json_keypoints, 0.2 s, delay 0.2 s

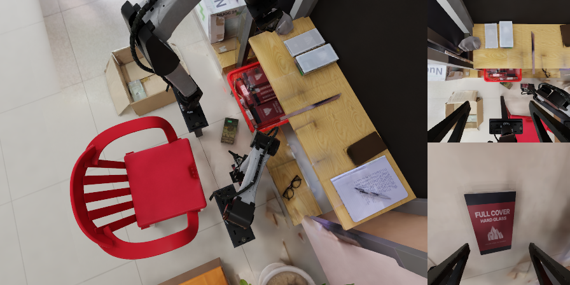R 154 -110 64, 18 0 -98, 98 -4 18, 93. L 279 277 766, 47 -1 -88, 0 -100 1, 93. Camera -26 -98 1232, 8 19 -98, 93 -37 0
{"right": {"points": [131.5, -109.5, 181.6, 98.3, -107.5, 53.3, 208.8, -112.2, 74.0]}, "left": {"points": [222.4, 278.0, 871.4, 279.6, 220.4, 766.4, 279.1, 333.6, 765.0]}}

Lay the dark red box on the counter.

{"right": {"points": [129.1, -111.8, 182.7, 92.7, -111.5, 55.1, 204.3, -116.1, 73.4]}, "left": {"points": [222.3, 277.9, 871.5, 279.5, 220.3, 766.6, 279.0, 333.4, 765.2]}}
